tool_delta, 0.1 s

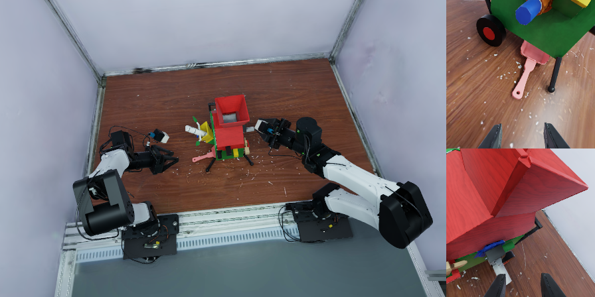R 114 752 480, -72 27 63, 43 -54 72, 29. L -205 848 405, 77 53 35, 55 -30 -78, 35. Camera 936, -2 89 46, 100 2 0

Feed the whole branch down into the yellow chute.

R500500500500500500499 L487492528491503528503
